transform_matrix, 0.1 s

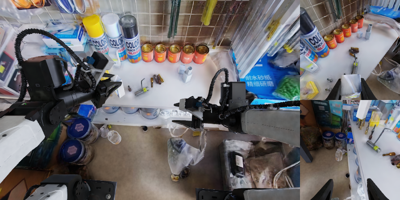R 266 -62 51, 16 91 -39, 98 -10 16, 55. L 319 141 158, 65 -61 -45, -71 -69 -10, 28. Camera 56 0 549, 46 6 -89, 7 -100 -3
right matrix: -0.108 0.981 0.160 0.266 0.410 -0.103 0.906 -0.062 0.906 0.164 -0.391 0.051; gripper: 0.055
left matrix: 0.251 -0.715 0.653 0.319 -0.387 -0.692 -0.609 0.141 0.887 -0.101 -0.450 0.158; gripper: 0.028

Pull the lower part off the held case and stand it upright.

right matrix: -0.142 0.990 -0.007 0.230 0.279 0.046 0.959 -0.042 0.950 0.134 -0.282 0.055; gripper: 0.054
left matrix: 0.119 -0.844 0.523 0.280 -0.433 -0.518 -0.738 0.107 0.893 -0.139 -0.427 0.155; gripper: 0.000
